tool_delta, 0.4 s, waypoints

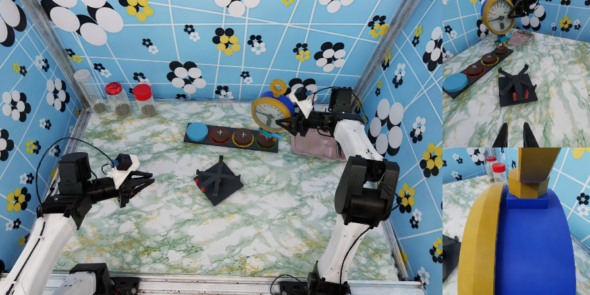R 212 690 597, -81 37 46, 50 3 86, 58. L -195 670 350, 85 33 42, 44 0 -90, 15. Camera 884, 1 83 56, 100 -1 0

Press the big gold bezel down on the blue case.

R504500498501503497460 L500500500500500500501
